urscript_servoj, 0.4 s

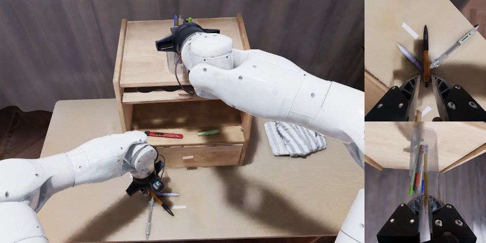R joints 36 -65 -21 -89 -44 -12 44, 629 19 525, 91 24 -34, -25 97 1, 6. L joints 8 -54 22 -87 -2 5 -62, 409 134 30, -5 -4 -100, -71 70 0, 22. Camera 9 -3 983, 58 2 -81, 0 -100 -3
servoj([0.6198, -1.1306, -0.3653, -1.5603, -0.7694, -0.2015, 0.7643]) # right
rq_move(236) # right
servoj([0.1445, -0.9495, 0.3852, -1.5105, -0.0278, 0.0902, -1.0886]) # left
rq_move(189) # left

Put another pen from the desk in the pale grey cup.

servoj([0.5501, -1.1119, -0.3441, -1.5638, -0.8002, -0.1971, 0.7697]) # right
rq_move(255) # right
servoj([0.1556, -0.9563, 0.3879, -1.5008, -0.0212, 0.0891, -1.0747]) # left
rq_move(197) # left
